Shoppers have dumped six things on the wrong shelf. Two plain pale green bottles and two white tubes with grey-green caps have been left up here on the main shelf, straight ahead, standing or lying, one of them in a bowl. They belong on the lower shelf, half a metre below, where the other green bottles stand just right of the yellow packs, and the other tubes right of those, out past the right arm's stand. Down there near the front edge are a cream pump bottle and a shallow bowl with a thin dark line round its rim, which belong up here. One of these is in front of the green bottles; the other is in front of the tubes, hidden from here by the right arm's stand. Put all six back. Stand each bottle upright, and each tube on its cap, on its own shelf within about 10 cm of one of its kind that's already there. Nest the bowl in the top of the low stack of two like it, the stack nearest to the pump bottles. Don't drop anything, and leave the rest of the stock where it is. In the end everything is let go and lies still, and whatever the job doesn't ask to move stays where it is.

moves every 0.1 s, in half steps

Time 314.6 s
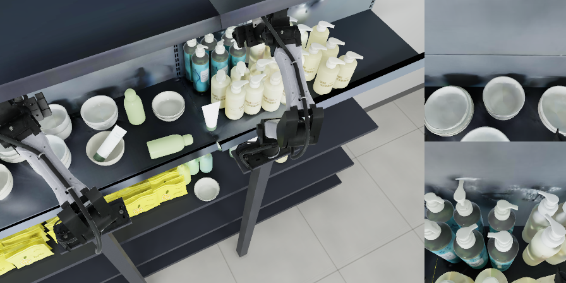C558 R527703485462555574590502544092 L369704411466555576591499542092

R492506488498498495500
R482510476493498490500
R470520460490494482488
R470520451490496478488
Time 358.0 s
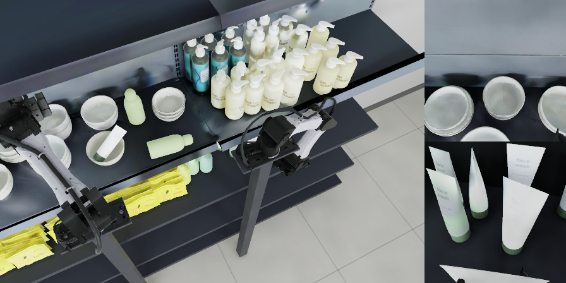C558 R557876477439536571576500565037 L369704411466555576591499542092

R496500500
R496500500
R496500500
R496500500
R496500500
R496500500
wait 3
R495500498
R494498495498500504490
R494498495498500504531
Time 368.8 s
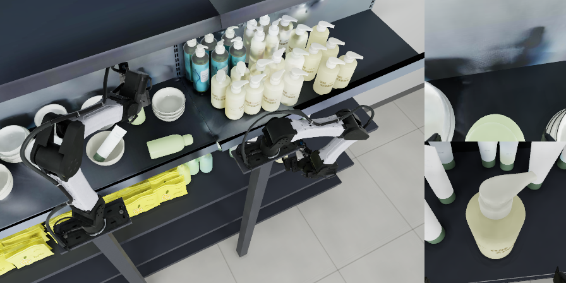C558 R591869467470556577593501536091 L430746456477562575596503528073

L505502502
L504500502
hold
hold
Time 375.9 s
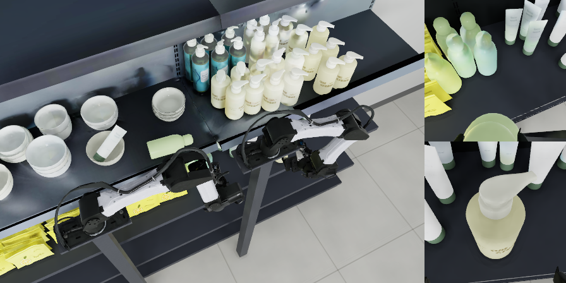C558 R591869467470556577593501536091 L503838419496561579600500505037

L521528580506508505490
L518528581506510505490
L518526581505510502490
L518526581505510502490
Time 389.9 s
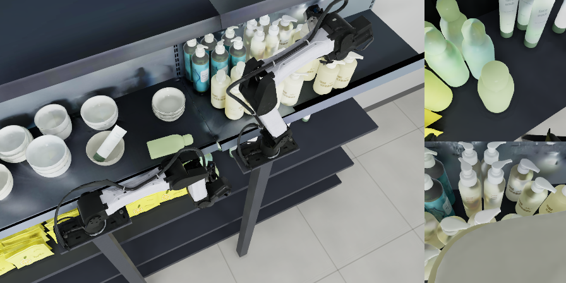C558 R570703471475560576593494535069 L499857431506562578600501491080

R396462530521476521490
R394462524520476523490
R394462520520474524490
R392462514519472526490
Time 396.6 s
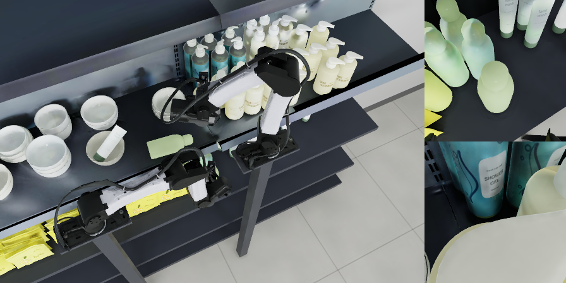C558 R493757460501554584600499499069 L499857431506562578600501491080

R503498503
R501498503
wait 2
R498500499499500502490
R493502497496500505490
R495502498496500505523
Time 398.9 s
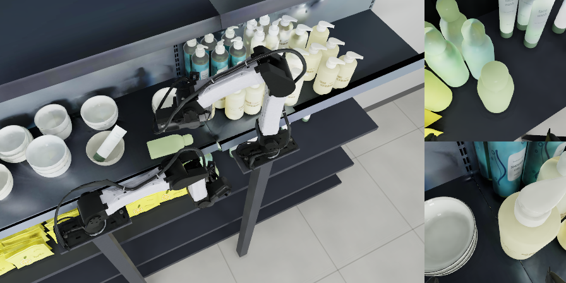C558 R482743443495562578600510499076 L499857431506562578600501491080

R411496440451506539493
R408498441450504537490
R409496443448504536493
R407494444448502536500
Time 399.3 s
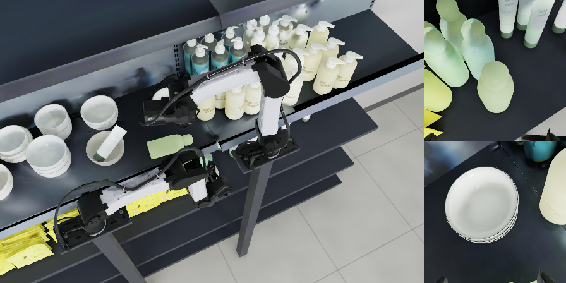C558 R470742437484573567597525496065 L499857431506562578600501491080

R408492447447502535500
R407490449447502533500
R405490448447500533500
R403488447447500535500
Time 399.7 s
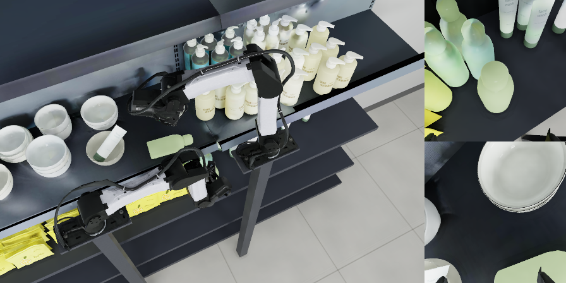C558 R456742432472581551592538489065 L499857431506562578600501491080

R407484449447500533500
R432484456458500525500
R438488458461500524500
R439492461463500523500
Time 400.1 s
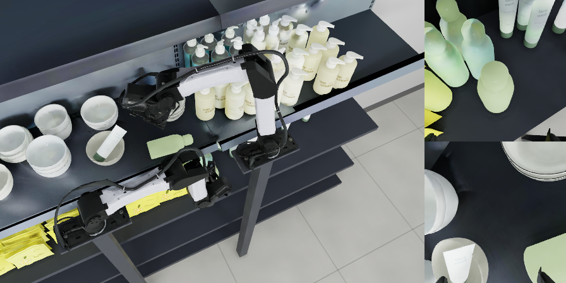C558 R445742427462585537586547481065 L499857431506562578600501491080

R439492465463502523500
R447490467467502520500
R453486468469500519500
R454482470472500518500
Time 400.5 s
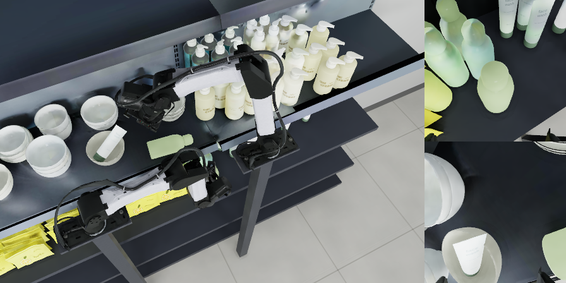C558 R440744425457586529584550477065 L499857431506562578600501491080

R458480472475500517500
R459480475475500517500
R461480475476500518500
R461478475477500516500
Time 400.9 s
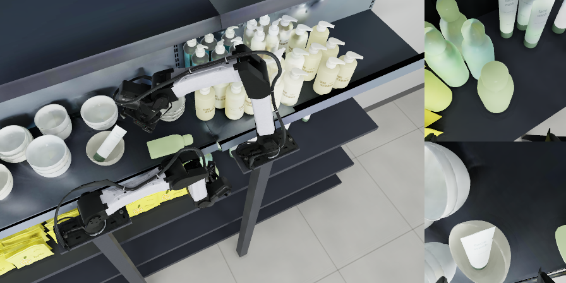C558 R437744424454585525581552474065 L499857431506562578600501491080

R467480476478500514500
R471480478481500513500
R475478482482500511500
R479478484484500510500
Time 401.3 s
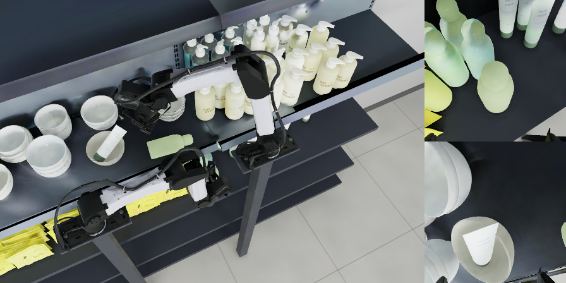C558 R435744423452585523581552473065 L499857431506562578600501491080

R479478484484500510500
R480478482485500509500
R480478482485500509500
R479478484484500510500
R480478482484500510500
R480478482485500509500
R479478484487500509500
R479478484487500509500
R479478484487500509500
R479478484487500509500
R479478484487500509500
R484482486488500508500
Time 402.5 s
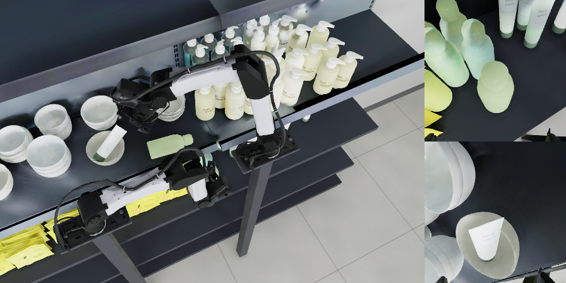C558 R434743422451585520580553471065 L499857431506562578600501491080

R490488489491500505500
R494494493494500504500
R495496496
R496496498
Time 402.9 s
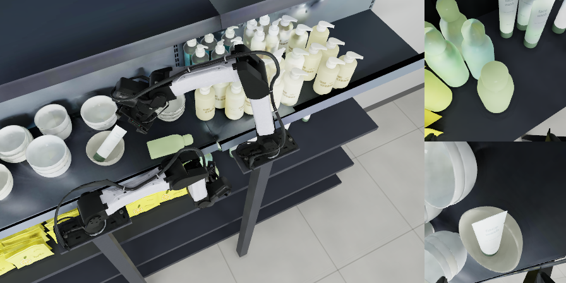C558 R433742421449584518579554469065 L499857431506562578600501491080

hold
hold
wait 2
R486514502498502499500
R475528506496504498500
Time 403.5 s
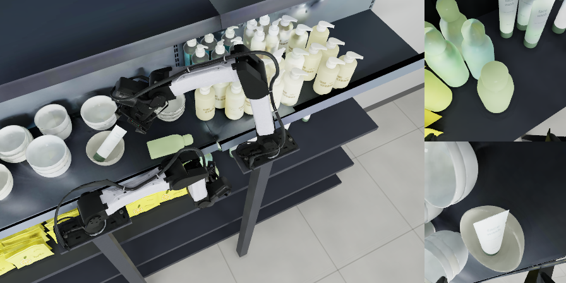C558 R432742421449584517578554469065 L499857431506562578600501491080

R461548509495504496500
R460554510494504495500
R468538507495504496500
R476530504495502498500
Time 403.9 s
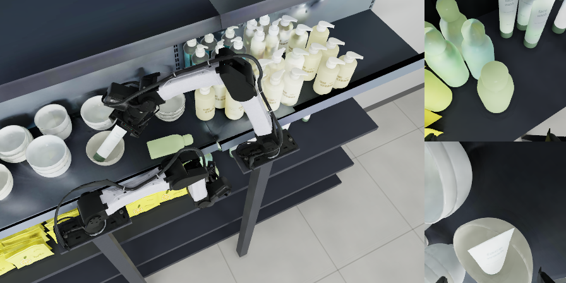C558 R426751423452586516579550465065 L499857431506562578600501491080

R477524503496502498500
R480526504
R484528501499502497500
R491518500
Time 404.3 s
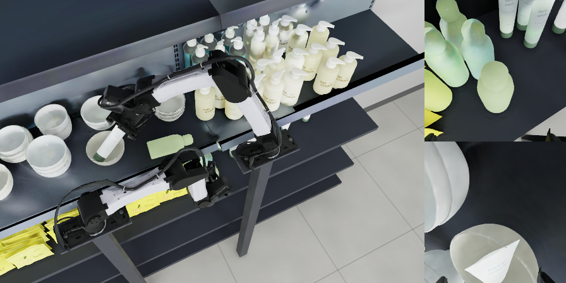C558 R423756423453587516579549464065 L499857431506562578600501491080

R489512499498502499500
R488510501
R488514503
R490518502498502499500
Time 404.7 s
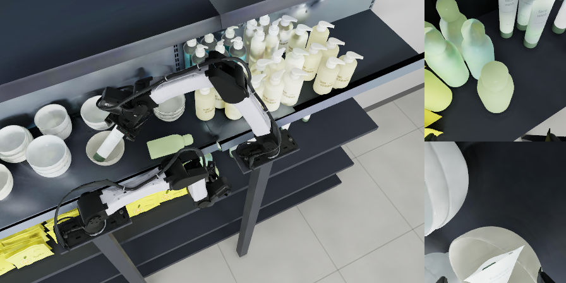C558 R422757424454587516579549463065 L499857431506562578600501491080

R490518502
R491512500
R496506500
R496502500
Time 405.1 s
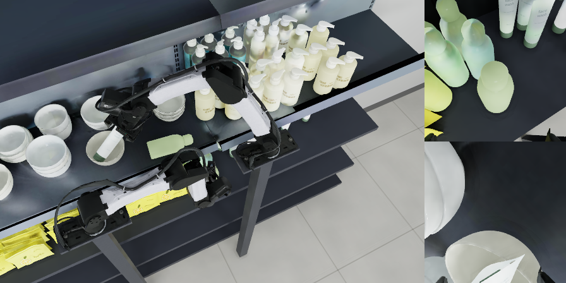C558 R421759424454587516579548462065 L499857431506562578600501491080

hold
hold
hold
hold
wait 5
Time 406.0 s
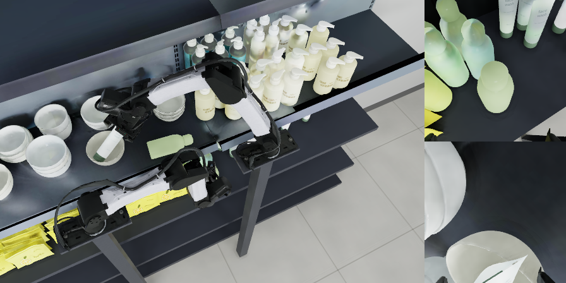C558 R420759424454587515579548462065 L499857431506562578600501491080

R500500500500500500460
R500500500500500500460
R500500500500500500460
R500500500500500500465
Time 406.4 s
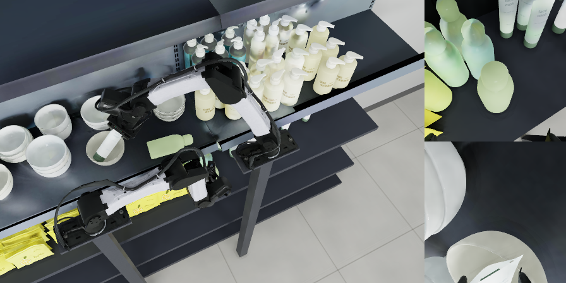C558 R420759424454587515579548462036 L499857431506562578600501491080

R502500501500500500465
R500500500500500500465
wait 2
R500482500
R498464499
R496430498500500504490
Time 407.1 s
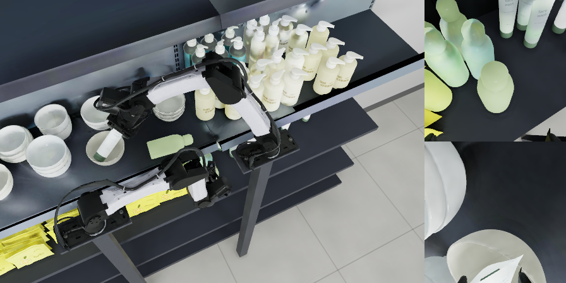C558 R421757424456588515580547462036 L499857431506562578600501491080

R492404498501500507490
R498378504506498507490
R503360508510496507490
R519382522523490502490
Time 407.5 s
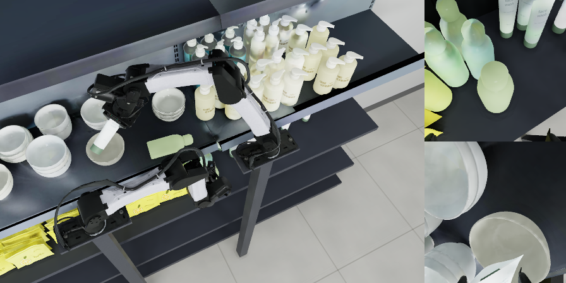C558 R421745424458589515581545462036 L499857431506562578600501491080

R533408535538482500490
R550432545547476493490
R560426552552474491490
R571426557554472487490
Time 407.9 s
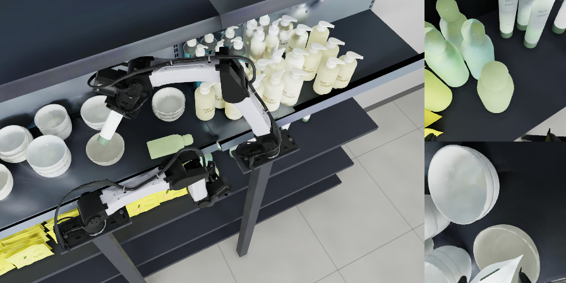C558 R426735429459587528586547480035 L499857431506562578600501491080

R574432560555472486490
R573440562553472485490
R570446558549474485490
R563450551543478487490
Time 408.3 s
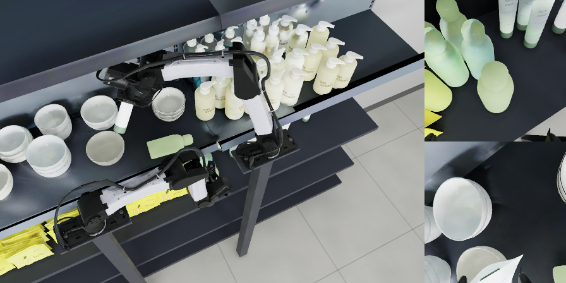C558 R435730437461583540591542501035 L499857431506562578600501491080

R543458535533484491490
R539462529527486493490
R538466526522488495490
R540466527522490495490
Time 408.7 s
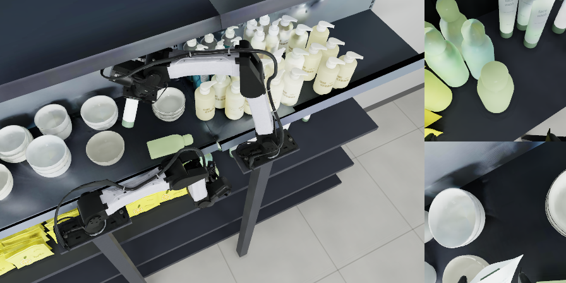C558 R438728440462581545592538511035 L499857431506562578600501491080

R537462526521492498490
R534464522519492498490
R534468522519492498490
R535470520517494497490
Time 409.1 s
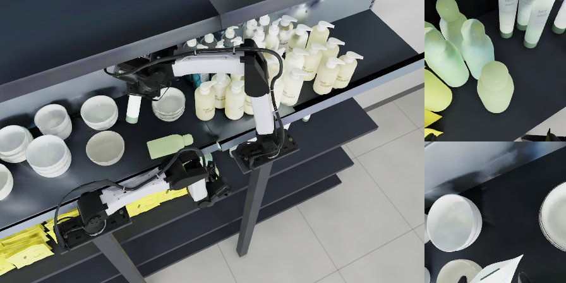C558 R441726443461578548592535517035 L499857431506562578600501491080

R535470520517494497490
R530470516515496500490
R526474514513496501490
R524476511511498501490
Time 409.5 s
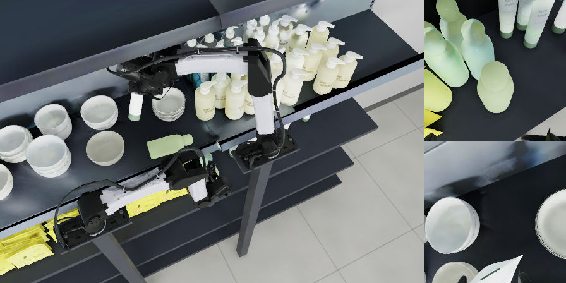C558 R442725444460577550592534520035 L499857431506562578600501491080

R522478510509500500490
R523478508509500500490
R523478508508500502490
R523478508508500502490
R523478508508500502490
R523478508508500502490
R523478508508500502490
R523478508508500502490
R523478508508500502490
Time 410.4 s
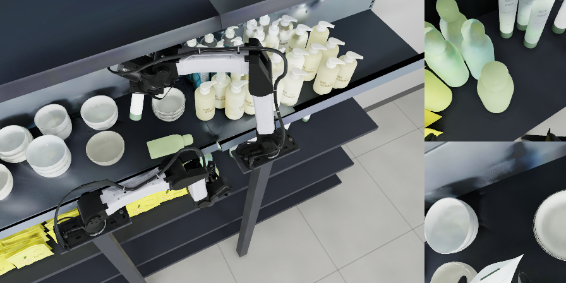C558 R443724444460577550592534521035 L499857431506562578600501491080

R516480507508500502490
R511488505
R505500502
R502506501
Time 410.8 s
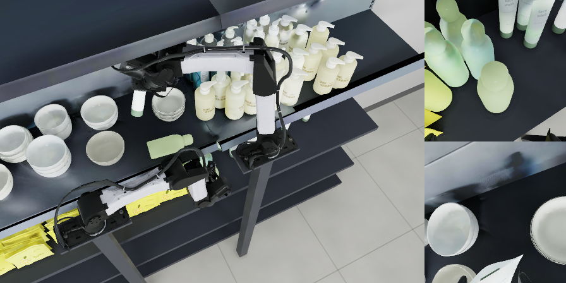C558 R445721445459575553591534522035 L499857431506562578600501491080

R502504501
hold
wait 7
R508490506503496499490
R516480514508494497490
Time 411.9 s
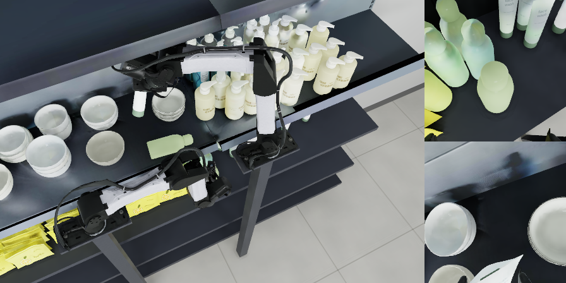C558 R445722445460575553592533522035 L499857431506562578600501491080

R529462529517488497490
R540446538523482497490
R554450546527476495490
R560460547529472489490
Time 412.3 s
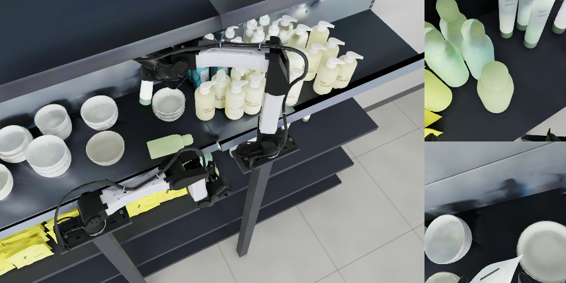C558 R452714452455568558589531533035 L499857431506562578600501491080

R565472545529470485490
R565480541527468484490
R562482537525464485490
R563480531521462488490
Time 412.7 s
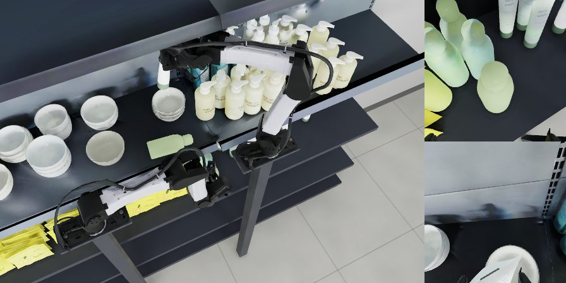C558 R465709462451561563586522546035 L499857431506562578600501491080

R562478524519460491490
R558480518517460492490
R554482512513458495490
R552482506512458497490
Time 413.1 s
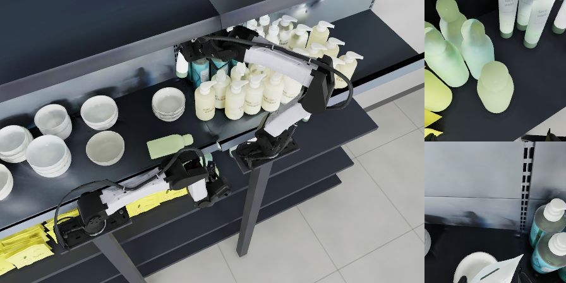C558 R478705468446556563581515556035 L499857431506562578600501491080

R549480503513456501490
R551480495510456502490
R550486488508456502490
R548490482505456502490
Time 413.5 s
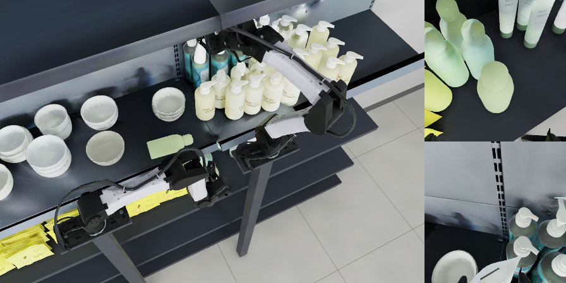C558 R495700473439550562575511565035 L499857431506562578600501491080

R547496480503456503490
R547496480502456505490
R542496480503456508490
R541490477505458513490
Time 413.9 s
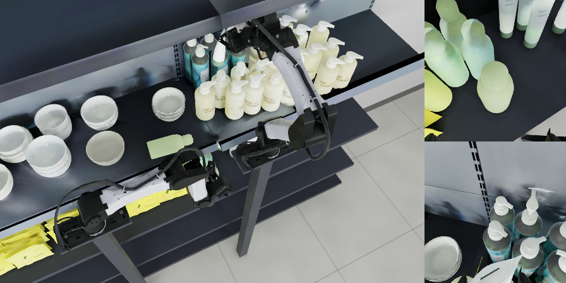C558 R510701475436550559571510569035 L499857431506562578600501491080

R540484474509462519490
R538476474512464523490
R538468474514474522490
R540458474519482520490
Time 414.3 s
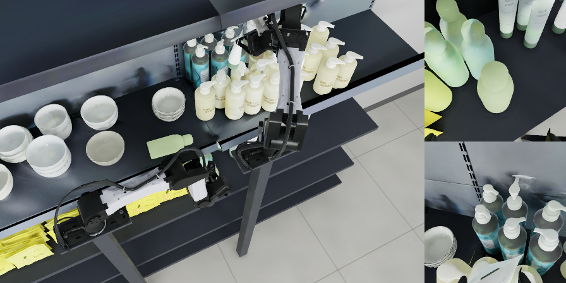C558 R524702473433547558571514569035 L499857431506562578600501491080

R546448481526490516490
R552444491527500508490
R557448500524506500490
R562456504520510494490
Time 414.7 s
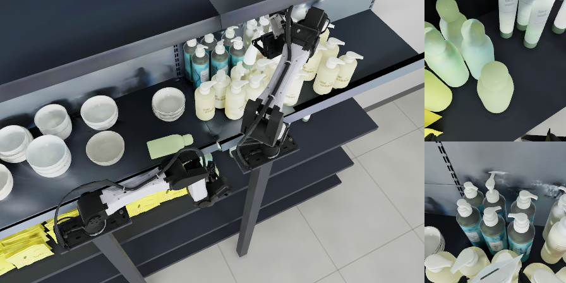C558 R536700471441545567579512561035 L499857431506562578600501491080

R567462508517514488490
R572470511513516486490
R575474510508518486490
R580480508506518487490
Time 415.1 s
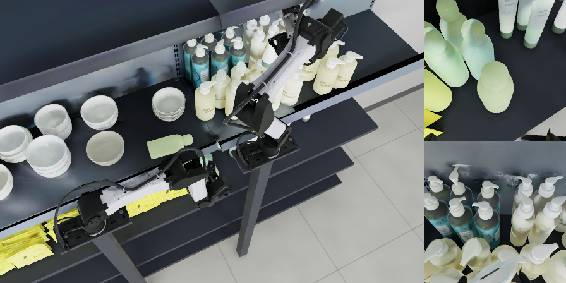C558 R550698470457550575588504547035 L499857431506562578600501491080

R581484506506518487490
R583484505506516487490
R581484502506516487490
R581482500505514489490
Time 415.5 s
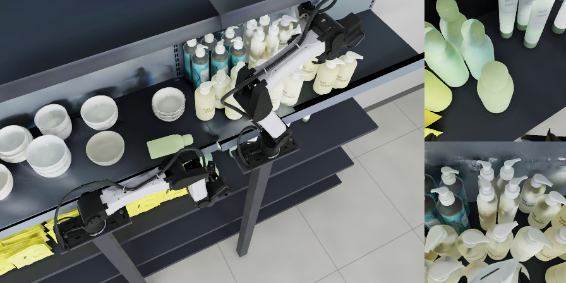C558 R565699469474556579594497534035 L499857431506562578600501491080

R580482497505516489490
R581484495504514491490
R581490491505512494490
R581492491505510494490
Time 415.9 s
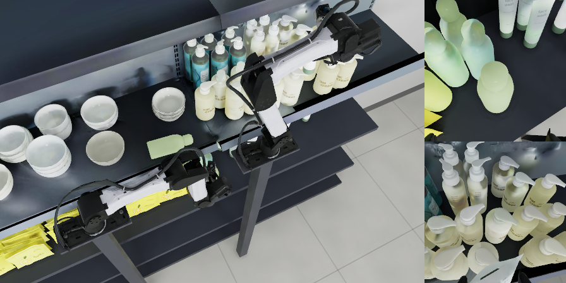C558 R580701466487560579597492522035 L499857431506562578600501491080

R574506492506504496490
R571518495506500501490
R568526496507498503490
R560540503510494507490
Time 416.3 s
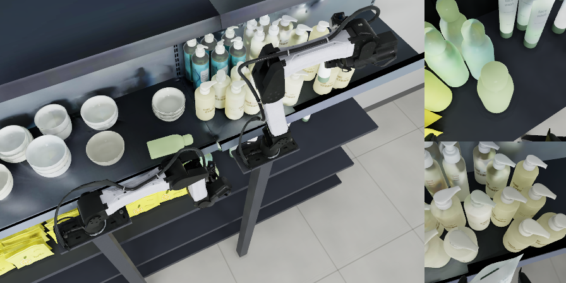C558 R590705463491563577598492519035 L499857431506562578600501491080

R554550507512490508490
R548560511514488513490
R544566514516490514490
R541566516516490514490
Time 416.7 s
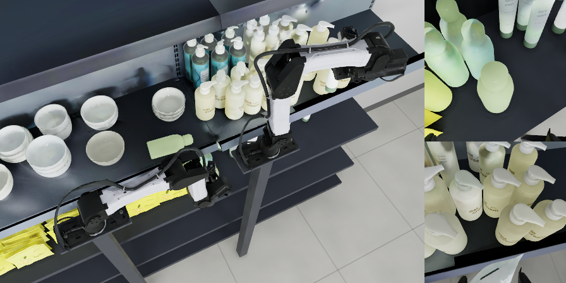C558 R600718462486564576597494523035 L499857431506562578600501491080

R536564518518490515490
R533564519518490515490
R533568519519492515490
R530566520519494515490
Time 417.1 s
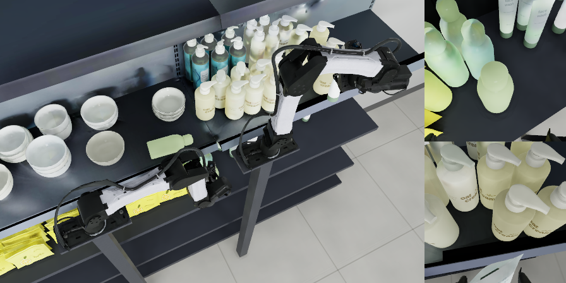C558 R606732463480563575596496528035 L499857431506562578600501491080

R528568520519494515490
R526568521519494515490
R524570520519496515490
R522572519519496515490 L498486490498502504500
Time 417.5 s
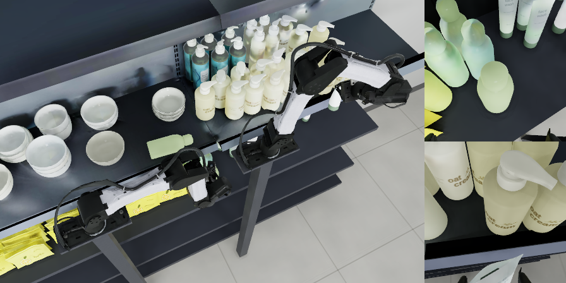C558 R611745463475562575595498532035 L499857431506562578600501491080

R519572520518498515490 L497472483497502507500
R519572520518498513490 L498460475495504511500
R516572518518500515490 L505438469494506513500
R513574519518500515490 L504424462493508515500
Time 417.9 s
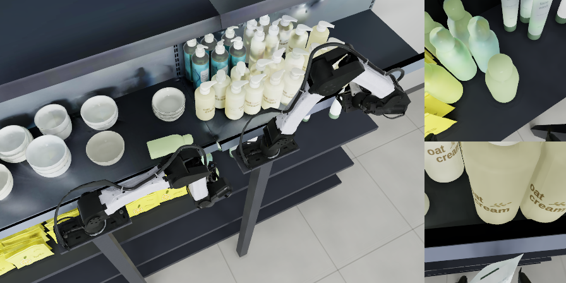C558 R615758464473561575594498535035 L497853427503566575599508489080

R511576518518500515490 L502418457493508515500
R510574518518500515490 L497422453491508516500
R507574519518502515490 L490426449490510517500
R507572519518502515490 L487428448490510517500
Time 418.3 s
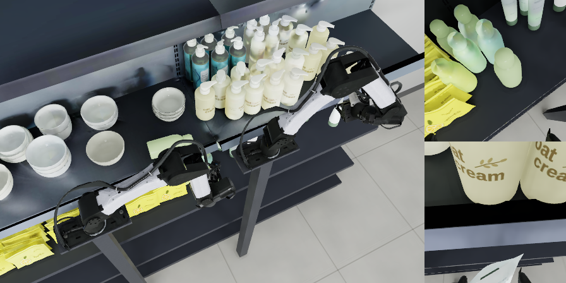C558 R619772465471560574593498537035 L497840419499570572597519482080

R501550518517504516490 L491448461492508512500
R500550520518504515490 L492448464491508509494
R505554522517504510490 L483444461488508512494
R505568522518504513490 L479432455486510516500
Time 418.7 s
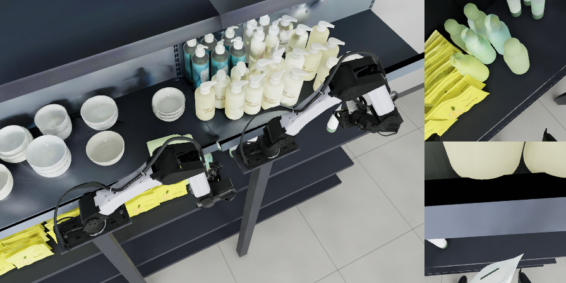C558 R620785465470560575592499538035 L493829412495573568593529476075

R499552522518504515490 L493444466490508508500
R502550525517504512490 L494442469488510508500
R509552528518504508490 L482440468483510512500
R507564532517504510490 L475430462482512516500
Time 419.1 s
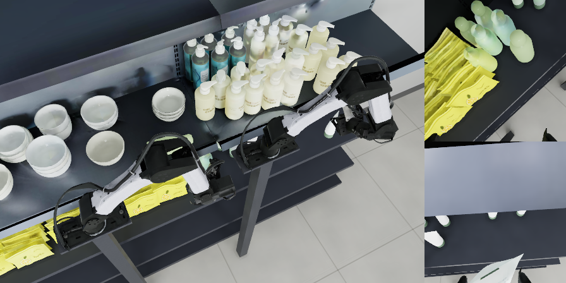C558 R621796465470559575592499538035 L491818407492577563589534471075

R500550529516504514490 L491444472487510509500
R499548530517504512490 L495442473485512509500
R503552537517504510490 L485440471483514514500
R499566541518502513490 L483428470480516515500
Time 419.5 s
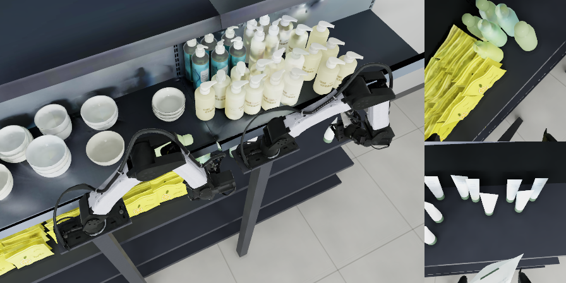C558 R623805466471559576592497538035 L489808404490580559586537465075

R489550539517502516490 L495442478486514507500
R485550542517504516490 L495442478485514509500
R491552544518504513490 L485442475481516513500
R489564548518504515490 L491428476479520512500
